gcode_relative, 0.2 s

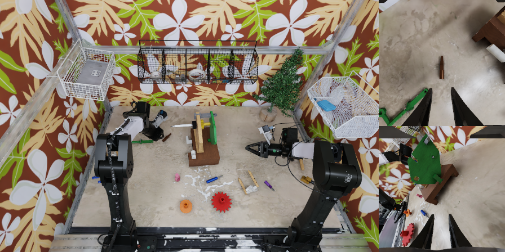R 395 -203 92, 31 90 -30, 62 -43 -65, 27. L 487 232 74, 37 -32 -87, -63 -78 1, 31. Camera -125 85 874, 64 -1 -77, -1 -100 0

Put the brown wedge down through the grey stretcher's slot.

T1 G91 G1 X0.0 Y0.0 Z0.0 A0.0 B0.0 C0.0 S27.1
T2 G91 G1 X4.5 Y-8.5 Z-7.4 A0.6 B0.0 C-0.6 S31.0
